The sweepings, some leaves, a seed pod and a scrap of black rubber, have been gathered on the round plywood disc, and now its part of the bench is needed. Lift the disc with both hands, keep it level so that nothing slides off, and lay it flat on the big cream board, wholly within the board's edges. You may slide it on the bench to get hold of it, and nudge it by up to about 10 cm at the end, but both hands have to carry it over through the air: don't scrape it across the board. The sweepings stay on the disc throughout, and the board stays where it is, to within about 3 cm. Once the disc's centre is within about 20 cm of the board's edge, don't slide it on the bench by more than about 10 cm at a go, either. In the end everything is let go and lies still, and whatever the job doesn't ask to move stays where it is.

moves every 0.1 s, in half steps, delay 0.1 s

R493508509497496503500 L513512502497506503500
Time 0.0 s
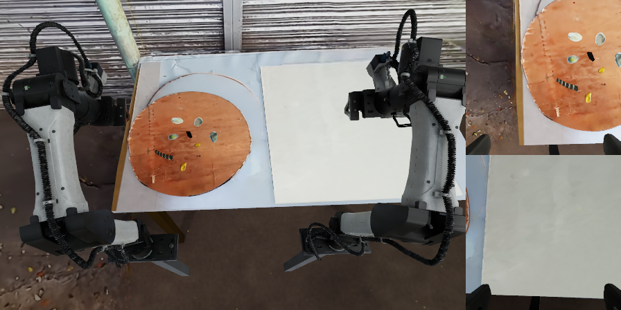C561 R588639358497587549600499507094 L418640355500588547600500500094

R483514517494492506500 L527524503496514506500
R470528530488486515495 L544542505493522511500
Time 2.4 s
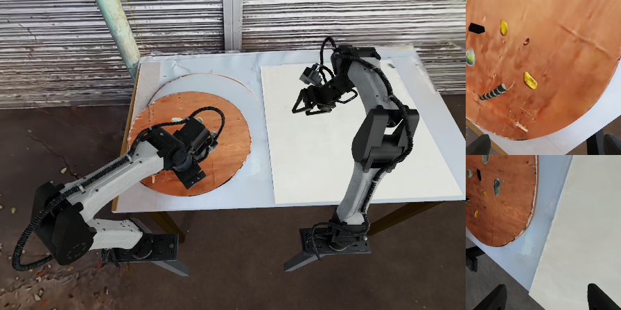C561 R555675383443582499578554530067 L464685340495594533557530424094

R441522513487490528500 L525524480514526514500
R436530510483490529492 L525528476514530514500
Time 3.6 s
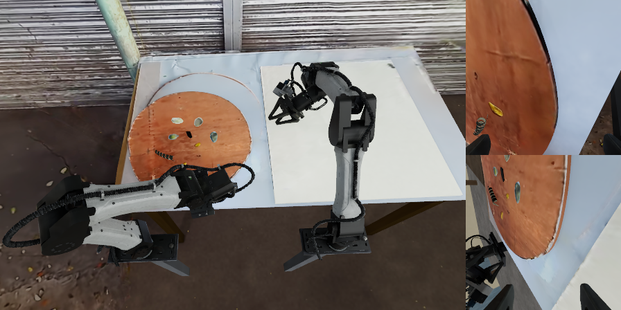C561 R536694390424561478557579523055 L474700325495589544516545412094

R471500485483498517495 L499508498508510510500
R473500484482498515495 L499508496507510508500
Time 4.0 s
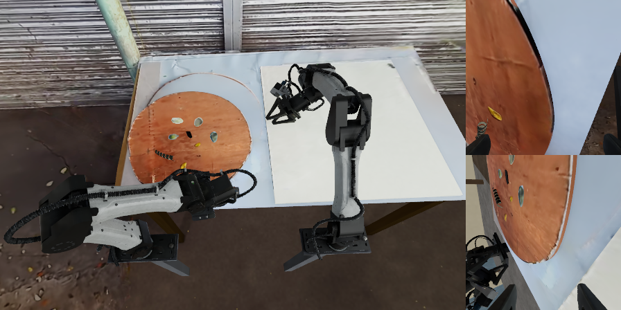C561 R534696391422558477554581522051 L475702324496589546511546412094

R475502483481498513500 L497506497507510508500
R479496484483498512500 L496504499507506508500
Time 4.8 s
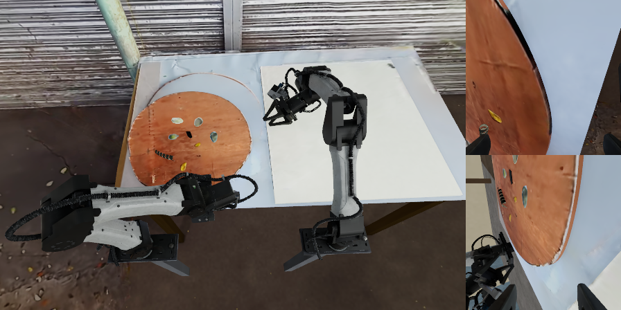C561 R531697390419553475550585519051 L476703323496587549507549413094

R497498491492500503500 L496500499
R500498494
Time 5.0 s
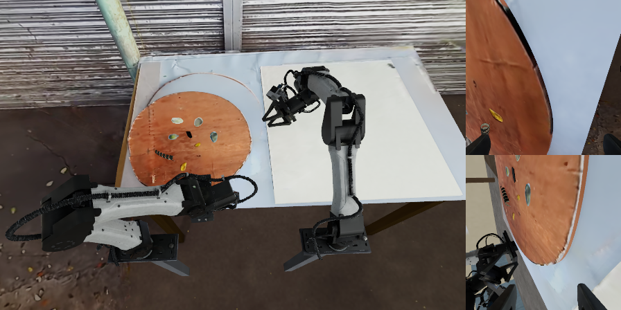C561 R530697389419551473548586517051 L475703323495587549506549413094

hold
hold
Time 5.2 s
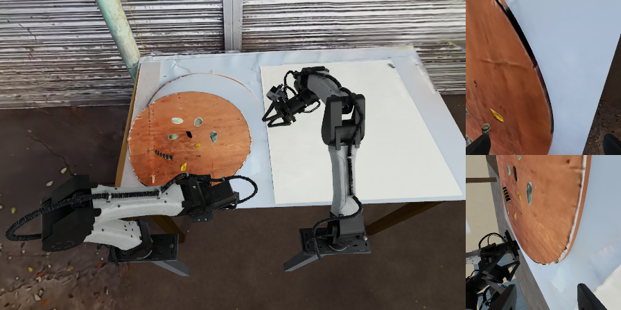C561 R530696389418550472548586516051 L475703323495587549505550413094

hold
L499530498
R501502497 L499558496
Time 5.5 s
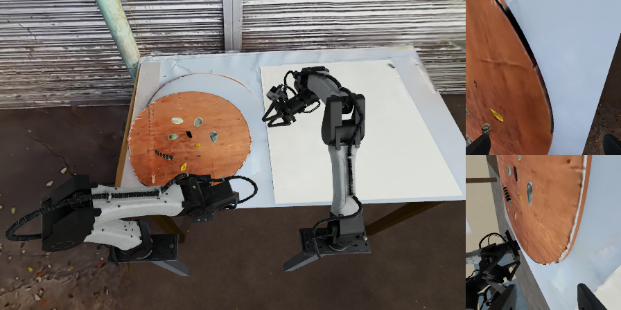C561 R530696389418550472548586516051 L475703323495587549505550413094

R501504497 L501572496
R499504498499498498500 L508566499
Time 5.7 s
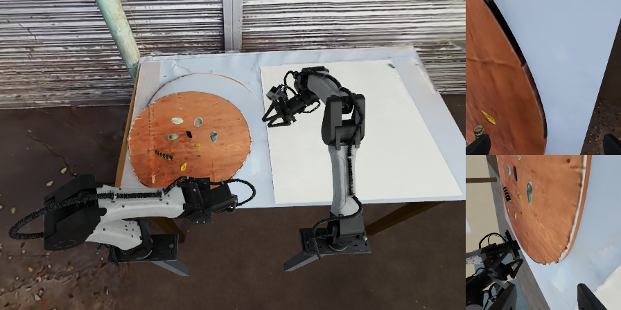C561 R530697389418550472548586515051 L473709322493587549503549413094

L519554506503498490500
R498502501 L522542509503498490500
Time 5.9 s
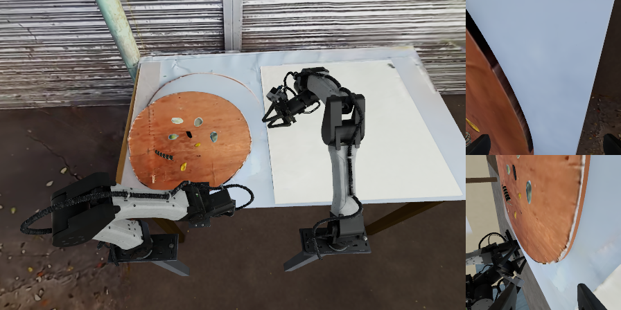C561 R530697388418550472548587515051 L472714321491587548502548413094

R496504501 L522534507503498490500
R496504501502496499500 L513526500500498494500
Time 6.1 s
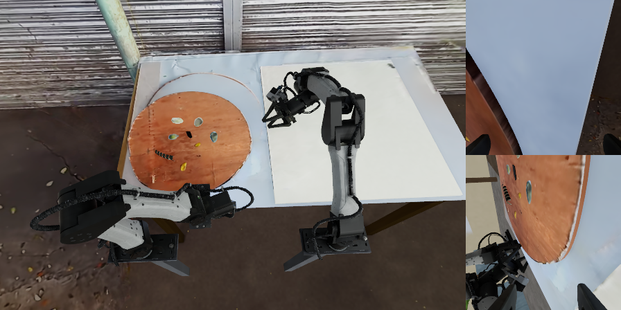C561 R530697388418550472548587515051 L472718322492587548502549413094

R496506499 L501526491495498498500
R496506499 L483536466478498504500
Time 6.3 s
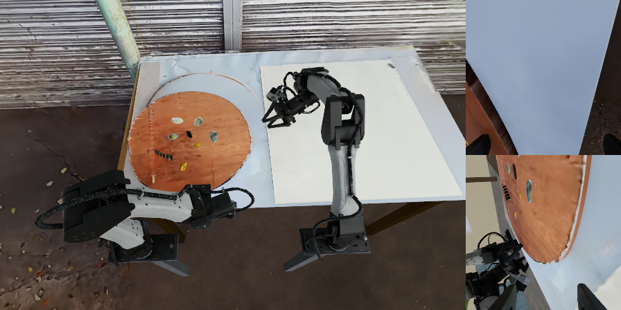C561 R530697388418550472548587515051 L473718322492586550502551414094

R496508501 L467546444461500510500
R496510501 L467552425457500511500
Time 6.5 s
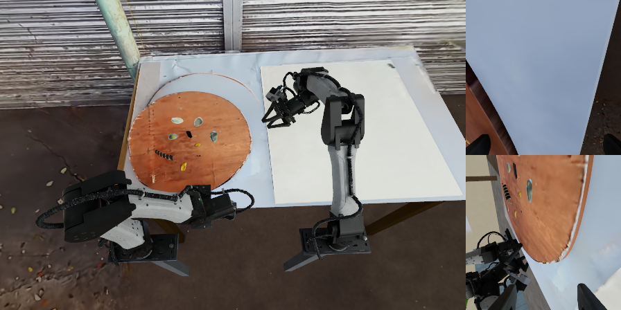C561 R530697388418550471548587516051 L473719322492586551501551414094

R496510501501496497500 L469560407453500511500
R496512501 L477564396456500507500
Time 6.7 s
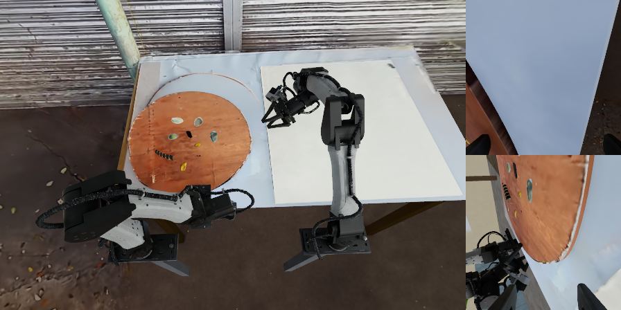C561 R529697388418550471547587516051 L473719322492585552502552415094

R496512501 L488566383456500507500
R496512501 L502568376463498503500
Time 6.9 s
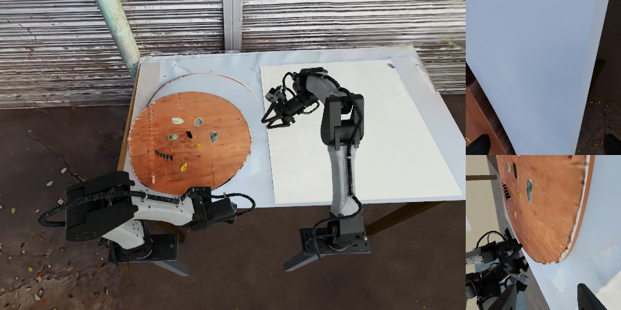C561 R529697388418550471547587516051 L473719321492583555501555416094

R496512501501496497500 L514570374470496498500
R496512501 L523570369466494495500
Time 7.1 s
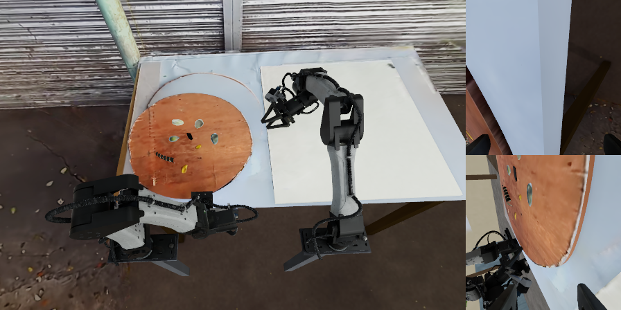C561 R529697387419550470547587516051 L475720318493579560500560420094

R496514501 L529566368461490491500
R497512503 L535564360452484490500
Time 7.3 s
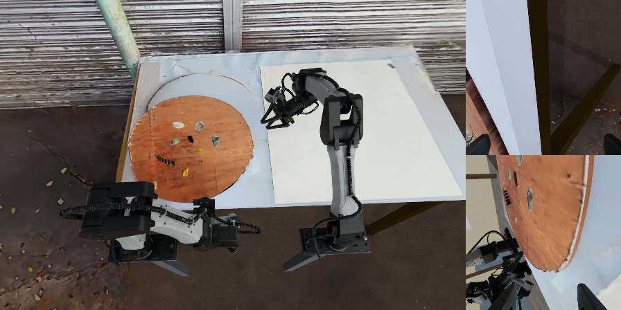C561 R529698387419550470547587516051 L477720313494575566498566425094

R497512503501496497500 L540562350447482487500
R500500500500500500500 L500500500500500500500
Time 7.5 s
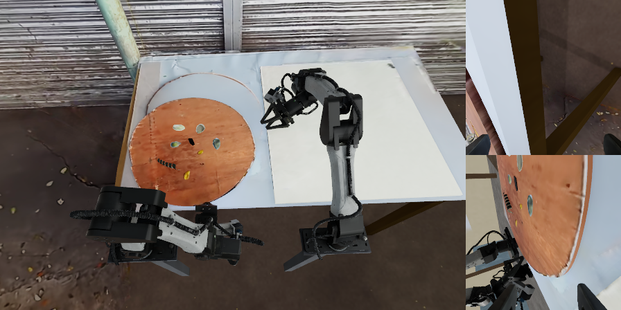C561 R528698387419550470547587516051 L479721310496573568498568427094

L500500500500500500500
L480488533508498504500
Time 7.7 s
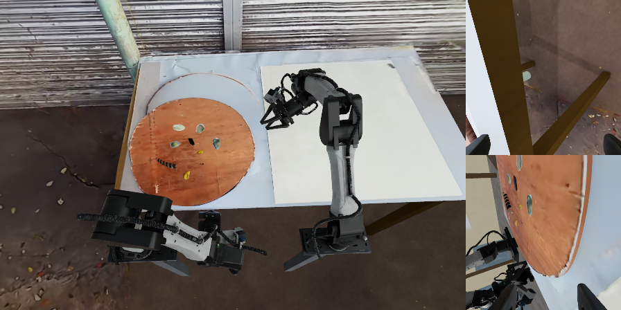C561 R528698387419550470547587516051 L481723305499576565498564424094

L487488522508498504500
L487488522510496503500
